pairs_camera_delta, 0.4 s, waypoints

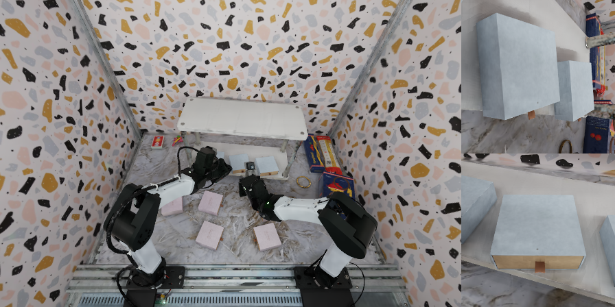R 70 106 883, -18 -41 90, 98 -13 13, 41. L -6 67 884, 62 -8 78, 63 -54 -55, 6. Camera 870, 2 -64 -77

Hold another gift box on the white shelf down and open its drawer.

R: position x=-2 y=+0 z=-3 rotation rx=+2.4 ry=+0.1 rz=+0.8 grip=+1 | L: position x=+12 y=-10 z=+5 rotation rx=-0.3 ry=+1.5 rz=-1.3 grip=-1
